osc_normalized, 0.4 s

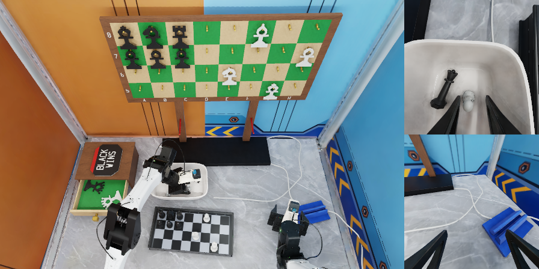R 371 -337 80, 87 -29 -39, -29 -96 6, 94. L 484 60 34, 2 -55 -84, -100 -7 2, 43. Camera 4 -18 1129, 57 1 -82, 1 -100 -1

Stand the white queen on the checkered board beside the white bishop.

[0.000, 0.000, 0.000, 0.000, 0.000, 0.000, -1.00, 0.038, 0.056, 0.246, 0.046, -0.049, 0.216, 0.17]
